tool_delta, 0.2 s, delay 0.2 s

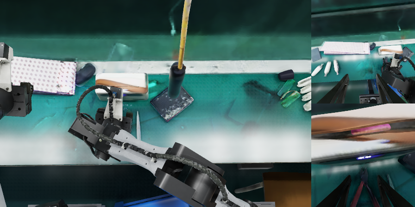R -113 1031 251, 8 75 66, 99 1 -14, 59. L -309 741 234, 0 83 56, 100 3 -5, 59. Camera 1054, 0 97 26, 100 0 0

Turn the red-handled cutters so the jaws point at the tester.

R529562442502510503501 L500500500500500500501
